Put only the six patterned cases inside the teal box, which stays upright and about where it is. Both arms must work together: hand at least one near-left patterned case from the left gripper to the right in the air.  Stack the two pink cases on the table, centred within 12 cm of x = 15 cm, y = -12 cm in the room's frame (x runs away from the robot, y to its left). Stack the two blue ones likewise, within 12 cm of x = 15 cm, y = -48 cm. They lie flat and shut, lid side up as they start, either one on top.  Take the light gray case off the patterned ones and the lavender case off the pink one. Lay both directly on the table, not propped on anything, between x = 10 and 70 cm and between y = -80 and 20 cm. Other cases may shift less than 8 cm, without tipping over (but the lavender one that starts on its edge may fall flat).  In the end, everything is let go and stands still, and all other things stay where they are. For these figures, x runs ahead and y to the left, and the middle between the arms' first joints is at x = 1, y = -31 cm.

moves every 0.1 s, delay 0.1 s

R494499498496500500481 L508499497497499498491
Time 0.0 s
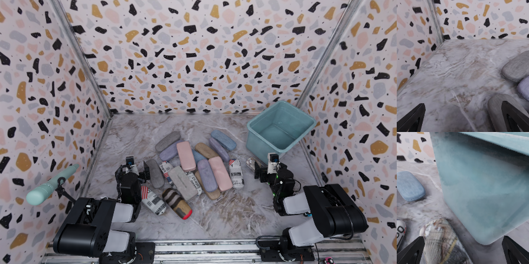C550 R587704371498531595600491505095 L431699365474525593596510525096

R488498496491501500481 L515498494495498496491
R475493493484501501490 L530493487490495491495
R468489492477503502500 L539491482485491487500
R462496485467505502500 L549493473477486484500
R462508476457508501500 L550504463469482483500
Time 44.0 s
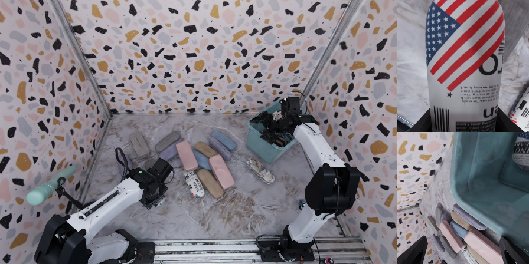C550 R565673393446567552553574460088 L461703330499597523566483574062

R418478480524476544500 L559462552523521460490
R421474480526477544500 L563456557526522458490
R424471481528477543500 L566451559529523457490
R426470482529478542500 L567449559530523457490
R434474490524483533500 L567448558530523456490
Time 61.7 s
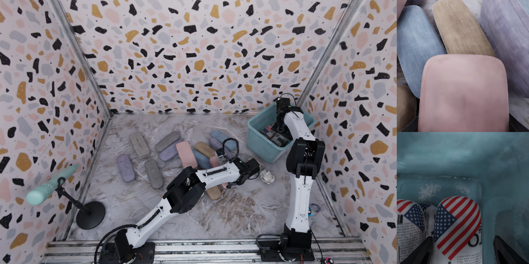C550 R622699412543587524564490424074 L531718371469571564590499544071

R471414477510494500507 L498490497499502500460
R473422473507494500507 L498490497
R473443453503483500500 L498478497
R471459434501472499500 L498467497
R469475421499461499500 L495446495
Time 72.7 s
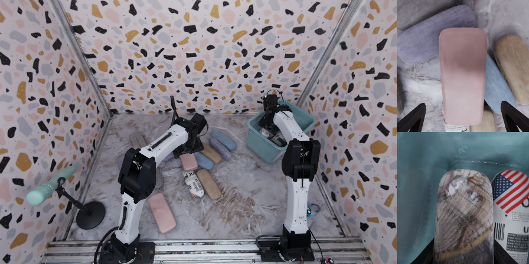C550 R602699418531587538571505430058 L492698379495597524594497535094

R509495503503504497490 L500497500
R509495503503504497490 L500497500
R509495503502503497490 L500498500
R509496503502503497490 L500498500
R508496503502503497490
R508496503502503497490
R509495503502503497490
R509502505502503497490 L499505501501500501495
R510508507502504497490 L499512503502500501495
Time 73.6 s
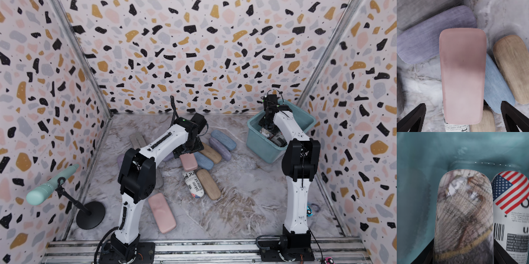C550 R603699418532587538571505429058 L492698379495597524594496535092

R511513509501504497490 L498521505
R511517509501504497490 L497527508503499502500
R511511508501504497514 L498528512504499502500
R510509505501503498514 L497528514504499501500
R509509504500503498513 L497527515503499501500
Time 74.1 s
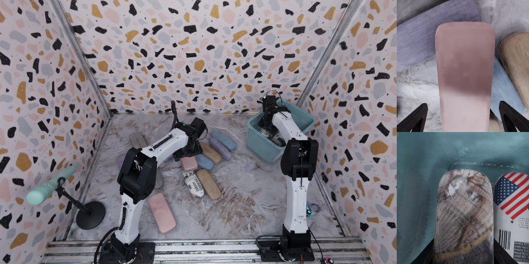C550 R603703420533586538570505429070 L492705380495597526594496534090

R509505502500503498500 L496528514
R509492499501503498500 L496527512
R509480496502502498500 L497529508500499503500
R509459490503502498500 L496527505498500504500
R509439484504501498500 L496524503498500504500
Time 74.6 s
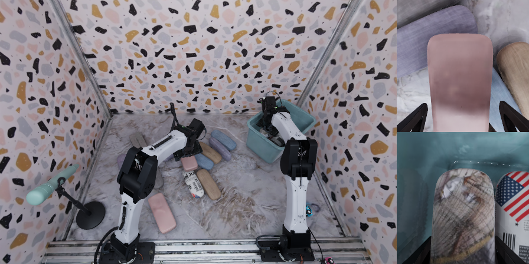C550 R603704420533587537570504429071 L492708383497596529594493535090

R508417481506501498500 L496522503498499504460
R507402479509500498500 L496520502498499504460
R487410481508492497500 L496521502498499504460
R467429482504485496500 L496520501497499504460
R445454487500475495500 L495521501497499504460
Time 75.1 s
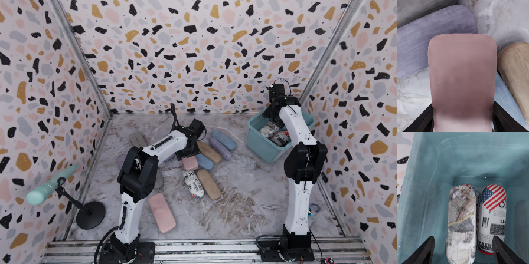C550 R602676416532582547573510432071 L492708383497595530594493534068

R425471491498467495500 L495521501497499504460
R418482491497461495500 L496509501497499504490
R421481493499459495500 L496497501497499504490
R429484493500457495500 L494477498497499504490
R434488494501456496500 L494459496498499503490
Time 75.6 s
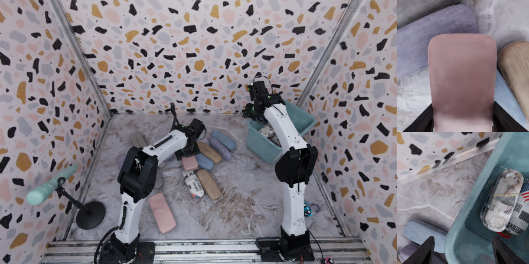C550 R569674415512585551596502473071 L492705383496596528594494534068

R440496494501455497500 L485470470497497503490
R443505492500454497500 L475486444496496504490
R450516490498453497500 L467499424496494504490
R454521489498452498500 L469501423497493503490
R462533487497452498500 L475502429500493501490
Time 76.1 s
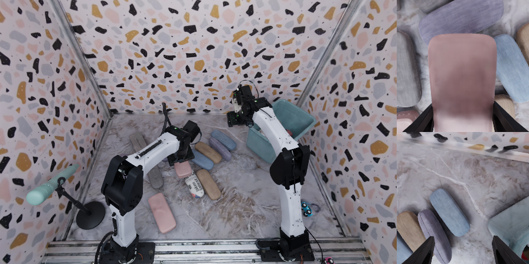C550 R549682411488588546596499527071 L482698361492597522593499536068

R468545486496452498500 L476503433501492501490
R478552495496459498500 L474505433500492501490
R486554506497465499500 L473504432500491502490
R494546516499477500500 L472505431499491502490
R501535521500486501500 L470506428497490503490
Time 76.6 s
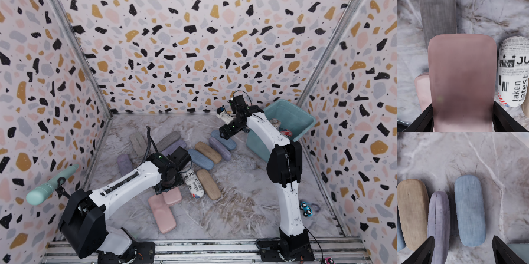C550 R541702409473592528573501568071 L472697332494597523592497540068

R505516523503493502500 L475520449497491504490
R505504523504496503500 L481534469497491505490
R502499515503497503500 L489537488498493505490
R500500509502497502500 L496531499500494504490
R500502503 L501517505502496502490
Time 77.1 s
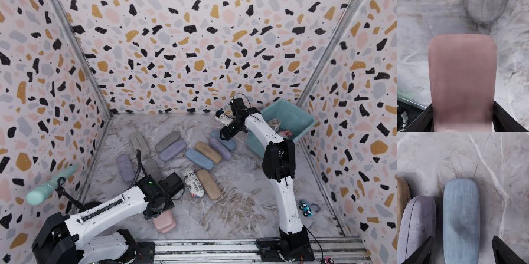C550 R543706415471591529570500571071 L465706316490598518589501545068

R500502502 L501510506502497502490
R500503502 L499506504501498503490
R500502502 L497506502501498503490
R500502502 L496506501500498504490
R501502502 L496506501500498504490
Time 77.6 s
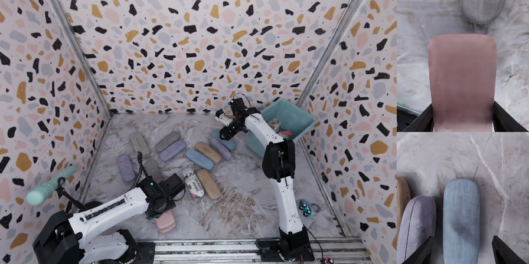C550 R543706415471591529569500572071 L467707318492598520589498546068

R500502502 L496505501500498504490
R500503502 L496505501500498504490
R500502502 L496505501500498504490
R500502502 L496505501500498504490
R500502502 L496505501500498504490
R500502502 L496505501500498504490
R500502502 L497503500
R500503502 L498502500
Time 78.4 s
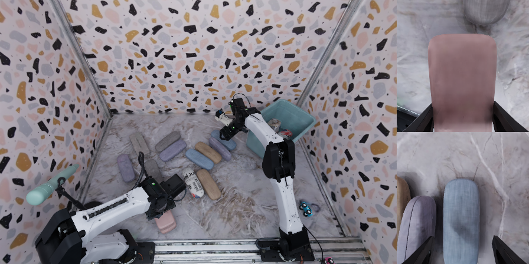C550 R543706415471591529569500572071 L466708318489597520588500547068

R500502502
R500502502
R500502502
R500502502
R500502502
R501502502
R501502502
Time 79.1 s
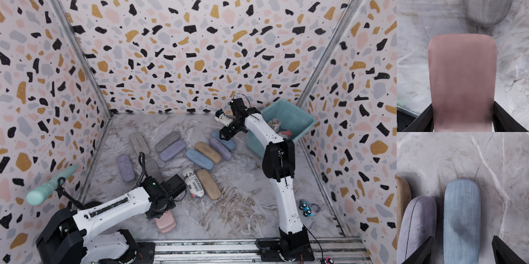C550 R542707415470591528569500573071 L466708318488597520588501548069

R502500502
R501499502
hold
hold
hold
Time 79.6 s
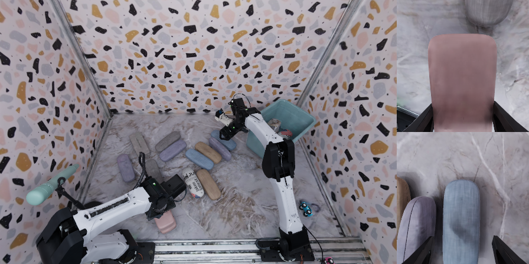C550 R542707415469591528569501573071 L466708318488597520588501548069

hold
R500506502500501500506 L501500499
R498512504500501501506 L502499498
R495520507 L502502499
R494526508 L501505499
R492529508 L500504500
R491526508 L500504500
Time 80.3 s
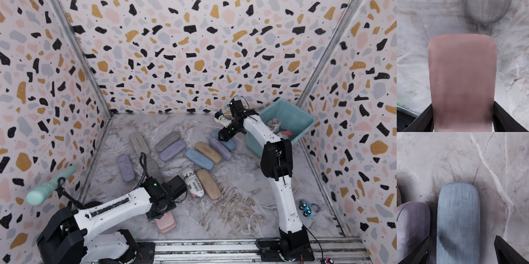C550 R542715418469591528569501573076 L466709318488597521588501547069

R489519509 L500504500499500500526
R490512510 L500503500499500500526
R491507508503501501500 L500503500499500500523
R491506506
R492503503 L501491499
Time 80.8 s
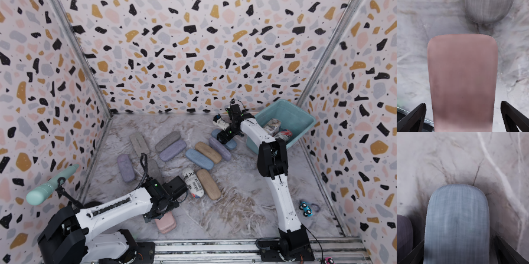C550 R541721421469591528569501573076 L466709318487597521588502547093

R493503501 L501481498
R494503500500501500460 L502461497
R494502499500501500460 L504444497
R494502499500501500460 L488442508504500500500
R494502499500501500460 L469449516506500504500
